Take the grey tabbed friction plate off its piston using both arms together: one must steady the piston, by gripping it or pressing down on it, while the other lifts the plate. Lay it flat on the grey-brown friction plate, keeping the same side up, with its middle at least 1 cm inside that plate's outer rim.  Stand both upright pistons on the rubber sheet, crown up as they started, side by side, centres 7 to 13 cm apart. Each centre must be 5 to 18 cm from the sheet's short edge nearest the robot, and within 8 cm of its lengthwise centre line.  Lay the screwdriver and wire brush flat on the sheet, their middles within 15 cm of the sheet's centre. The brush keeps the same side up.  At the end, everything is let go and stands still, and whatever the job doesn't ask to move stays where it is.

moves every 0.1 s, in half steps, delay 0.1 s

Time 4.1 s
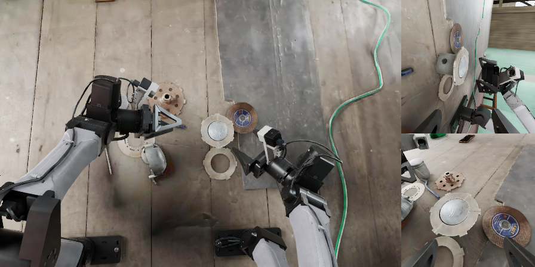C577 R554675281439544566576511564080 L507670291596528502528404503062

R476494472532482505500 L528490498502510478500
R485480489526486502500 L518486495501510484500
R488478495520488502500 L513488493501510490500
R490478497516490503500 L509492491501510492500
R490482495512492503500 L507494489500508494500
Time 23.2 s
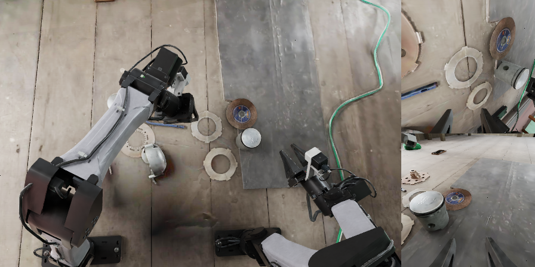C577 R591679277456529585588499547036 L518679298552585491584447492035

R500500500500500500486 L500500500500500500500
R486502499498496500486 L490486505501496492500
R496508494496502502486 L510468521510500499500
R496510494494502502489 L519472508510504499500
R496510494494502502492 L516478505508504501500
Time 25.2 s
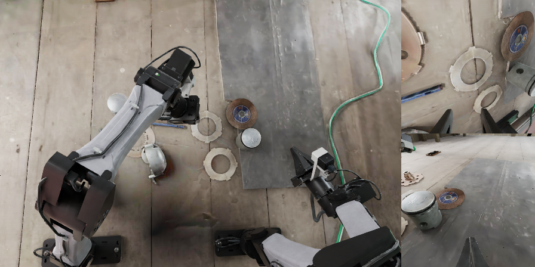C577 R593679277457529586589500545000 L518681297547588490588453490035

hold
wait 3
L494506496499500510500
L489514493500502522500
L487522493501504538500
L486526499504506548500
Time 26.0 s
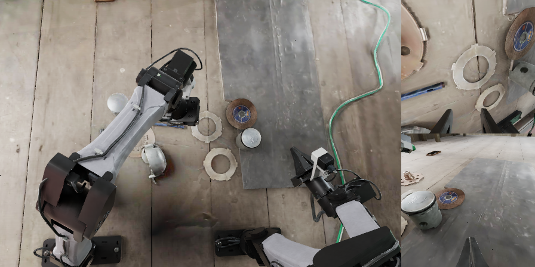C577 R593679277457529585589500545000 L518681296542590490590457489035

L492540505505510559500
L488566505502510568500
L488576503501508566500
L486570503501504558500
L487554507503500542500
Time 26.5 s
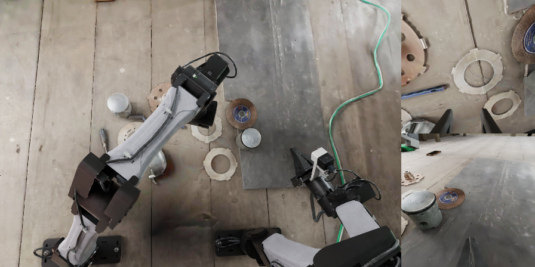C577 R593679277457529585589500545000 L523682297513599496596487476035

L493542513504498530500
L489540511500494522500
L487544507497492518500
L484546501493492515500
L486548501493492513500
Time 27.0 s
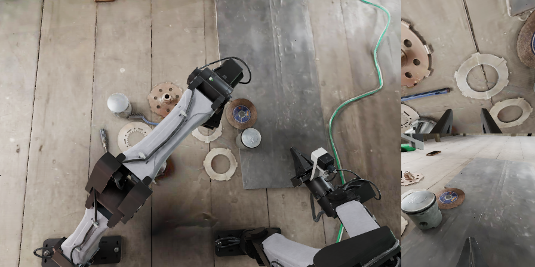C577 R593679277457529585589500545000 L523681298505600501596495473035

L488546503493492511500
L490546503495492512500
L490542503495492510500
L492526501495494508500
L496510502
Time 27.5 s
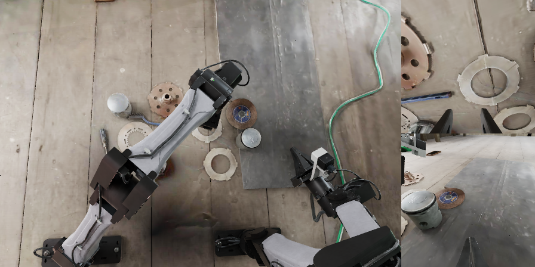C577 R593679277457529585589500545000 L522686298500600498597499476035

hold
hold
hold
hold
hold
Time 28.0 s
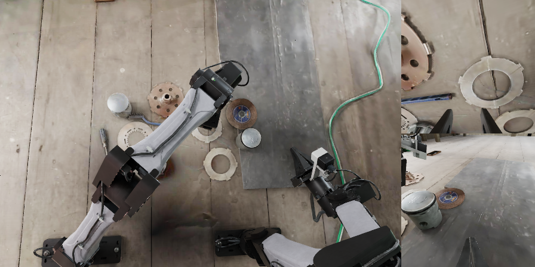C577 R593679277457529585589500545000 L522687298499600498597500477035

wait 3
L505516510504502496500
L511532519506502495500
L509552519506502495500
L507570513
L500568504500502500500
L498554500498502500500
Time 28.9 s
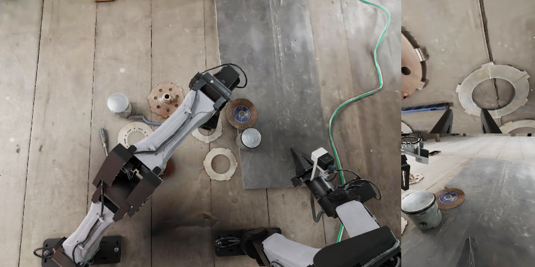C577 R593679277457529585589500545000 L522693299499600498597500477035

L500536504
L500526502
L500522504
L500522502
L500522502
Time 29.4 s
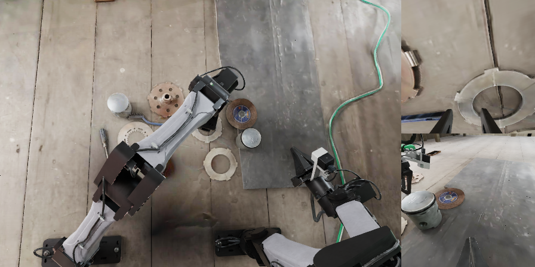C577 R593679277457529585589500545000 L522695299499600498597500477035

L500524502
L498520500
L500514502
L500506502
hold
